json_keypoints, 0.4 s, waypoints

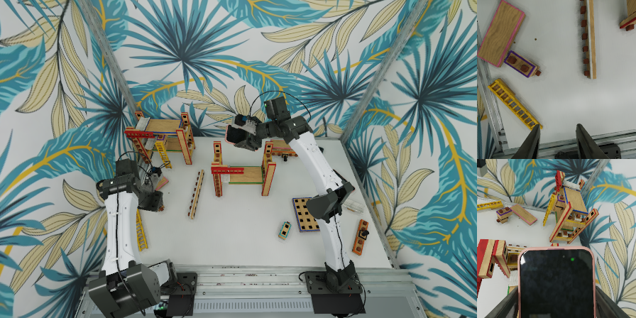R 449 51 333, 28 81 -51, 93 -11 35, 74. L 234 358 198, 31 -5 -95, -18 -98 0, 37. Camera -114 65 896, 62 -2 -78, -1 -100 2
{"right": {"points": [414.8, -45.9, 395.1, 404.9, 56.3, 317.1, 492.8, 46.1, 349.6]}, "left": {"points": [196.9, 364.1, 312.3, 228.8, 329.5, 198.2, 239.2, 385.6, 198.4]}}

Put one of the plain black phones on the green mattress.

{"right": {"points": [434.3, -33.4, 326.5, 428.7, 56.3, 242.6, 480.2, 55.5, 255.1]}, "left": {"points": [197.4, 364.5, 312.1, 228.3, 329.7, 197.7, 239.0, 386.7, 198.0]}}
